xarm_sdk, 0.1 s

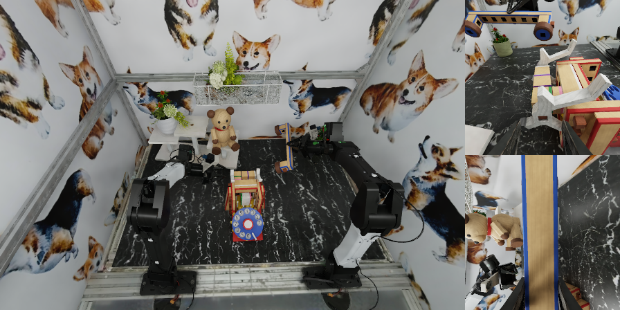R 474 -207 239, 53 71 -47, -4 -53 -85, 31. L 383 99 176, 4 -97 -25, -100 -2 -8, 42. Camera -130 71 884, 65 -2 -76, -3 -100 0
right.set_servo_cartesian([474.0, -207.0, 238.8, -118.9, -14.8, -28.8])
right.set_gripper_position(288)
left.set_servo_cartesian([382.9, 98.9, 176.5, -162.6, -74.8, -105.7])
left.set_gripper_position(391)

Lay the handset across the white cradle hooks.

right.set_servo_cartesian([472.8, -176.6, 306.0, -107.7, -9.2, -30.9])
right.set_gripper_position(0)
left.set_servo_cartesian([383.0, 98.9, 176.4, -162.6, -74.8, -105.7])
left.set_gripper_position(396)
